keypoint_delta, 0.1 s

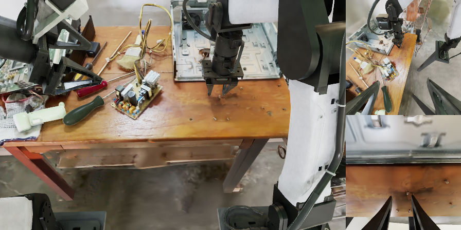R 136 523 457, 1 100 -5, 100 -1 5, 36. L -141 296 326, 77 58 27, 34 -2 -94, 91. Camera 548, 2 81 58, 100 -2 0

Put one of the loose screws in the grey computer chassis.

R512496497504500511495500509 L500500500502499495499500504
